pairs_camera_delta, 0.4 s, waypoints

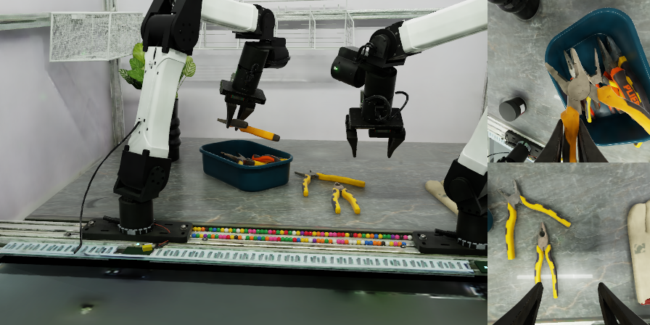R 272 -25 1073, 6 77 64, 99 1 -11, 67. L -26 -92 1195, -30 85 44, 95 20 25, 18. Camera 394, 0 -96 -28

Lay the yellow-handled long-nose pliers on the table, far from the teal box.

R: position x=+0 y=+0 z=+0 grip=+1 | L: position x=-4 y=-20 z=-5 rotation rx=+2.7 ry=+0.2 rz=-0.5 grip=-18
